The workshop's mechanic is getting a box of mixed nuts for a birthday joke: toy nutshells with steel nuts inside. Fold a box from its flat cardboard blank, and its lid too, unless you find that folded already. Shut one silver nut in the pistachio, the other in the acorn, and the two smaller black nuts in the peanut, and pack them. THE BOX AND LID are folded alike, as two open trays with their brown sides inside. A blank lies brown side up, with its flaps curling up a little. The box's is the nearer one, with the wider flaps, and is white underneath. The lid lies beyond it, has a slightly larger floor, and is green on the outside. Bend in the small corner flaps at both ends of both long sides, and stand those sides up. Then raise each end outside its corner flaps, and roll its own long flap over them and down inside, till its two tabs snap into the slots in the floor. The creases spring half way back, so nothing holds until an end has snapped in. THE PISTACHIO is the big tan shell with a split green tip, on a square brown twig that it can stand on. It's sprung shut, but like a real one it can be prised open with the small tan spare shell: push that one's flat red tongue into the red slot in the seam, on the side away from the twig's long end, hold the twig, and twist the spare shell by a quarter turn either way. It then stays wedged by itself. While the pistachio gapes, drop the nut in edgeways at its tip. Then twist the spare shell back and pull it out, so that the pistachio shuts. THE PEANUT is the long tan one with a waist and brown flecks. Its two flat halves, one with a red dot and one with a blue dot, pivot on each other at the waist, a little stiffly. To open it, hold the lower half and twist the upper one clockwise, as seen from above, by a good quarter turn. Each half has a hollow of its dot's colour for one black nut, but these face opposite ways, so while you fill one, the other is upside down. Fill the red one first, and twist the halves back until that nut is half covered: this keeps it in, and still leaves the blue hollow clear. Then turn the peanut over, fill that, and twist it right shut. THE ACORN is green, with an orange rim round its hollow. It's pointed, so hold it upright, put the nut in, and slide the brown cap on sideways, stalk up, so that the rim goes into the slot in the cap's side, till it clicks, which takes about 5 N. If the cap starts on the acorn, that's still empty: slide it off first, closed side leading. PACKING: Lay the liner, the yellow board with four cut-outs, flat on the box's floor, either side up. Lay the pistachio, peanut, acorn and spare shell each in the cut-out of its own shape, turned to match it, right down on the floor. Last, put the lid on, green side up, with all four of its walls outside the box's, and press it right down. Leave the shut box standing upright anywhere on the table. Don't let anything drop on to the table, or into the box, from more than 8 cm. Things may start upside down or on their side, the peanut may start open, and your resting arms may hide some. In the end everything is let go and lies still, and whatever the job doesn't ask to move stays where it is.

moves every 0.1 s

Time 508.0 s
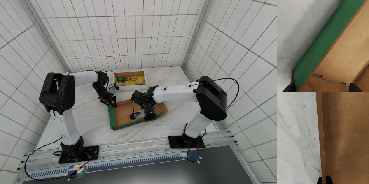C549 R518664334497600502475497597003 L453662357540589477574454451063

L509496489495503495500
L509496489495503495500
L509496489495503495500
L509496489495503495500
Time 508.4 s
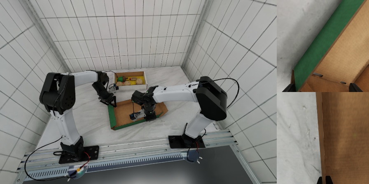C549 R518664334497600502475497597003 L453662357540589476574454451063

L509496489496502495500
L509496489496502495500
L509496489495502495500
L509496489495502495500
L509496489496502495500
L508496491497507496529
L507495493499512497529
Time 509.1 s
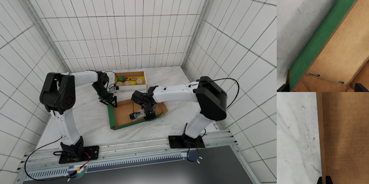C549 R518664334496600503476497597003 L454661356542587474572451450084

R500501498 L504496497502517499516
R501501496498497500498 L500498501505519501500
R501501496498497500498 L499499501505521501500
R501501495498496500498 L499499500505522500500
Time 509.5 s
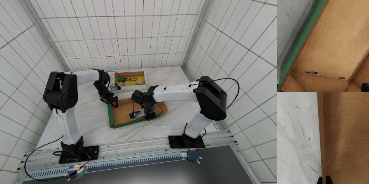C549 R518664335496600503478496597003 L455661357539587471564452440092

R501501493498495499498 L500500499505523499500
R501501493498494499498 L500500498504523497500
R501501492498494499498 L501500499505524497500
R501501492498494499498 L502500499504524496500
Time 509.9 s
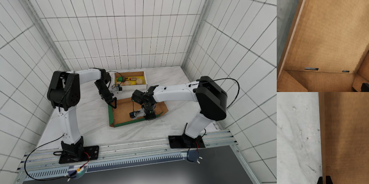C549 R518664335496600504480495598003 L454661357535587466552452429092

R501502492497493499498 L503499499504519496500
R500501492497493499498 L504499498503515497500
R500501492497492499498 L504498497503511498500
R500501492497492499498 L504498498502508499500
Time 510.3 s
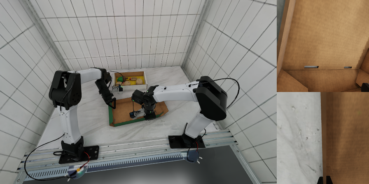C549 R518664335496600504480495598003 L454662357534587464544452424092

R500501492497492500498 L505498498502507499500
R500501492497492500498 L505498498502507499500
R500501492497492500498 L505498498502507499500
R500501492497492500498 L505498498502507499500
R500501492497492499498 L505498498502506499500
R500501492497492499498 L505498498502506499500
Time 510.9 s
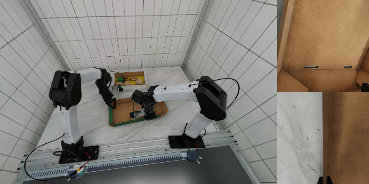C549 R518664335496600504479496598002 L454662357534587464544452424092

R500501492498493499498 L505498499502506499500
R500501493498494499498 L505498499502506499500
R500501493498494500498 L505498499502506499500
R500501493498494499498 L502497502502506499500
R500502493498494499498 L499497505502506499500
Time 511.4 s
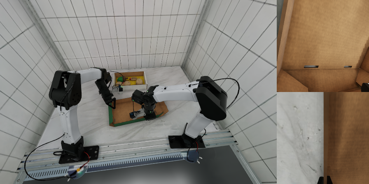C549 R518664335496600503479496598002 L454661357533587464543452424092

R500501493498494499499 L496496508502506499500
R500501493498494499499 L494496510502505499500
R500501493498494499499 L492494515503504499500
R501501492498494499499 L491493519504503500500
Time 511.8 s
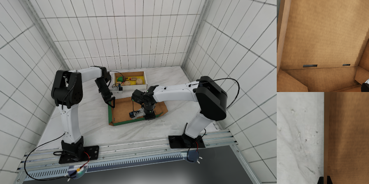C549 R517664336494600504480494598002 L453660358533586461541450424092

R503502491497493498499 L491491520507505499500
R506502490496493497499 L490490519509507499500
R508502488496492496499 L489489513515512499500
R510503486495492495499 L489489509520516499500
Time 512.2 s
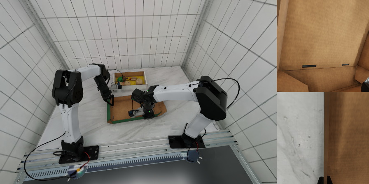C549 R516664337492599506481492598002 L452658360533586461537451421092

R511503485495491494499 L488487506524520498500
R511503485495492494499 L488483507528521497500
R511503485495492494499 L488484511528523495500
R512503485495493494499 L488489514527523494500
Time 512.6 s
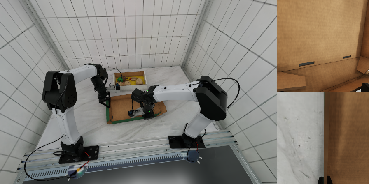C549 R515664337491599506480492598002 L450654357531590469520462410092

R513503484495493494499 L487496518524524493500
R513503484495492493499 L487500521523525491500
R513504484495493493499 L487501523522526489500
R515504483494493493499 L487501523522526488500
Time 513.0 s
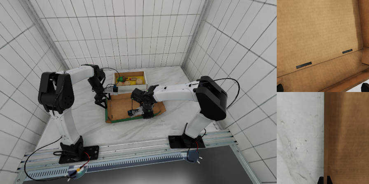C549 R514663338489599508481490598002 L449653357535589471496470405092

R517504481493492492499 L487502523521526488500
R519505479493492490499 L487503522521526488500
R522506478492492489499 L489504521518519492500
R526507476491492488499 L490505519514513496500
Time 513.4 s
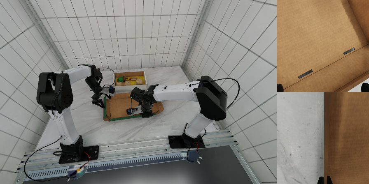C549 R511663340485598510482487598002 L448653358540587472473482405092

R528508475491492487499 L492505518512507500500
R528508474491492486499 L491504518511504501500
R528508474491492486499 L491504518510502502500
R528508474491492486499 L491504517510501502500
